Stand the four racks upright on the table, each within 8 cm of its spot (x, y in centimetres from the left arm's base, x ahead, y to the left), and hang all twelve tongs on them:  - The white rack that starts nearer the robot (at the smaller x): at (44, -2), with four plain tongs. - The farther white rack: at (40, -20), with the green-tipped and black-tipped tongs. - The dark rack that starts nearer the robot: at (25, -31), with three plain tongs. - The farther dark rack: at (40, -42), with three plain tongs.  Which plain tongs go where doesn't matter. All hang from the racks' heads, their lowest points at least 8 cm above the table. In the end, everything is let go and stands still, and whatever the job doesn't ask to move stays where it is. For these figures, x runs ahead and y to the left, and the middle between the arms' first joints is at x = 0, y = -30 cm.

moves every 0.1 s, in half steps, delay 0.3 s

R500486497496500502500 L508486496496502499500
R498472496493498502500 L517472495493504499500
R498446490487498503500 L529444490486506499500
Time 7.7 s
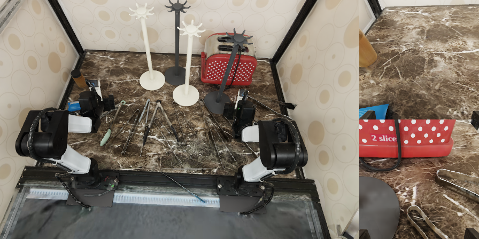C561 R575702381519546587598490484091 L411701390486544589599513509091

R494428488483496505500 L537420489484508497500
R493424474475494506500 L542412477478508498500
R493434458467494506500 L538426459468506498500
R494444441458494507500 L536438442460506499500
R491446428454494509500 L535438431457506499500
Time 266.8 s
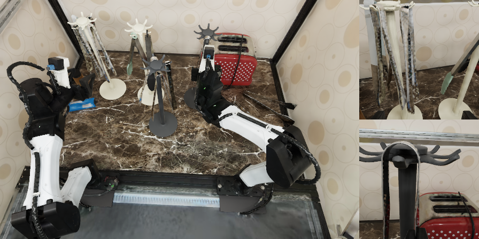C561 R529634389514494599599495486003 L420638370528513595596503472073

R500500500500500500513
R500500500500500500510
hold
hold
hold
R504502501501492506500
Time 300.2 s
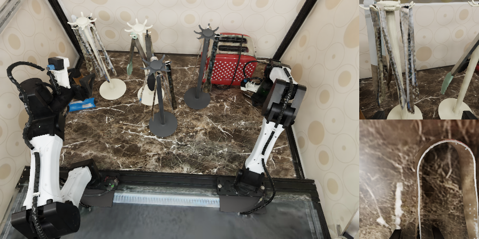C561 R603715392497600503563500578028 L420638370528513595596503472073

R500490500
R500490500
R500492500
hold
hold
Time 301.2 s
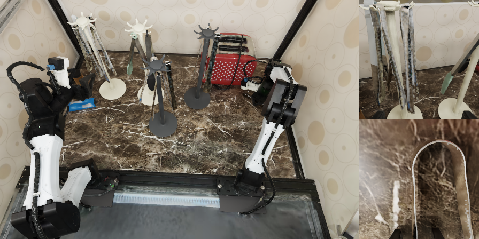C561 R604714392498600504563498577019 L420638370528513595596503472073

R502498504
hold
R502476504
R500454503
R496432502
R490422500502500501498
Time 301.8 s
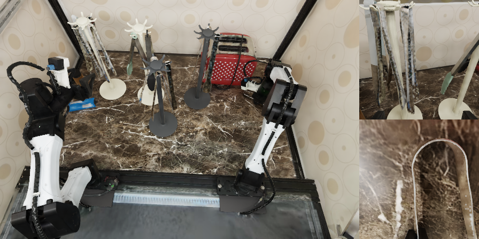C561 R603713392497600504564499577004 L420638370528513595596503472073

R472410493512506502498
R457404486522514502498
R432396479530520504498
R416394486539524506498
R410404494545526508498
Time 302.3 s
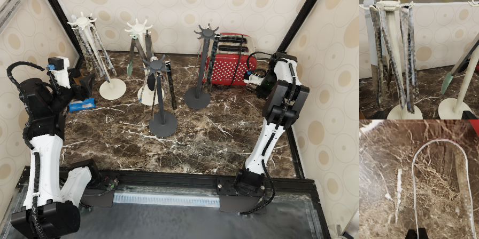C561 R603700393498600509565495576004 L420638370528513595596503472073

R409412498547528509498
R413420499547528512498
R413422502548528513498
R416424502551528516498
R418426500551528516498
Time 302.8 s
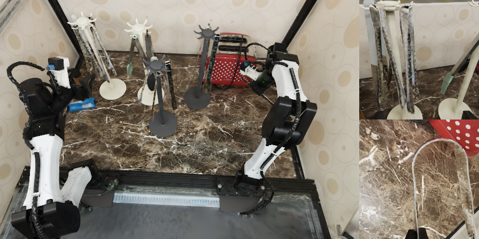C561 R587677386499595532573479565004 L420638370528513595596503472073

R422428501553528517498
R428428504553528517498
R432428504555528518498
R435426504555528518498
R437426505555528521498
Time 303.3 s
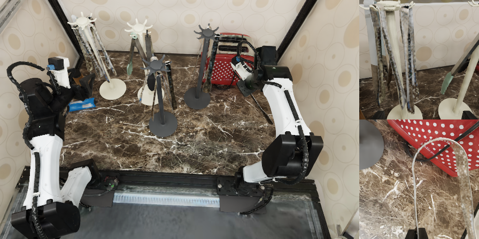C561 R568662379497582558582469548004 L420638370528513595596503472073

R439424505556528522498
R442424505558528524498
R444422506558528526498
R444420509558530526498
R446418510559530529498
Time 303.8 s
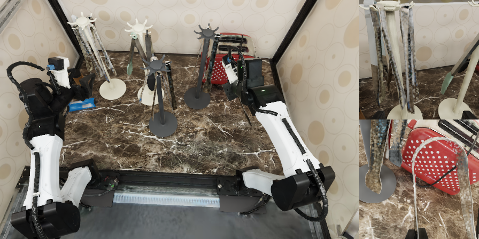C561 R554651374496564577588466533004 L420638370528513595596503472073

R444418512559530532498
R446416513559530535498
R444414519560532538498
R441414522558532539498
R448428533552532537498
